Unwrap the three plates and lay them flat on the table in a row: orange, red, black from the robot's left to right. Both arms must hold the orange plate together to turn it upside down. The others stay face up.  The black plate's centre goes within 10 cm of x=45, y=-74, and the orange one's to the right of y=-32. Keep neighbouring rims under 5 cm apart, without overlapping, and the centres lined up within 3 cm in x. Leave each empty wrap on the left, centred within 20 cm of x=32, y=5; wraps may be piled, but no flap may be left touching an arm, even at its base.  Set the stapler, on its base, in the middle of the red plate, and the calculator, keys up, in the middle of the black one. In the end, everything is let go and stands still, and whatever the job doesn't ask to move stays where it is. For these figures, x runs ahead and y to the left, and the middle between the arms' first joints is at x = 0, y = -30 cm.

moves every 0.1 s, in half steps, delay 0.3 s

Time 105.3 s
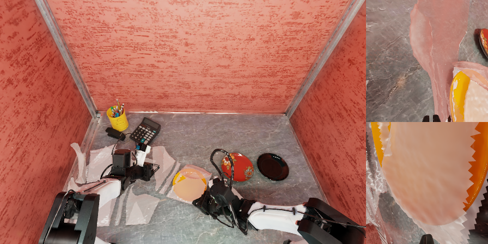C549 R511707319432566532560575472000 L475697356569552550572446456004

R542508460498512488500
R568476480502512490500
R587456489503510492500
R590462520501508492524
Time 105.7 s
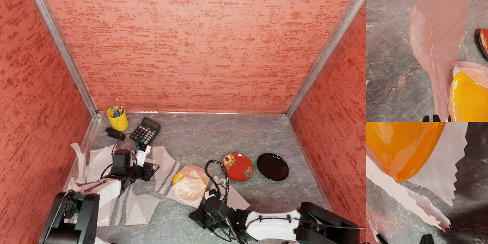C549 R509711307433570527563572471000 L475697356569552550572446456004

R590486544500506488524
R572518533496502483517
R556520533496494483500
R540504541500490490500
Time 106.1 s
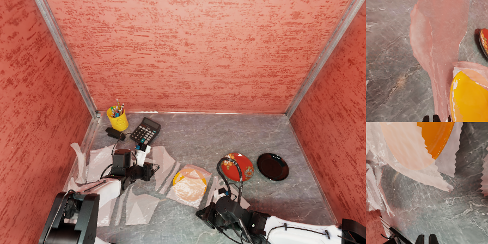C549 R517701309432566532559575469015 L475697356569552550572446456004

R535494552501492494500
R533494551503492494500
R527498538501490496500
R523500532501490496500
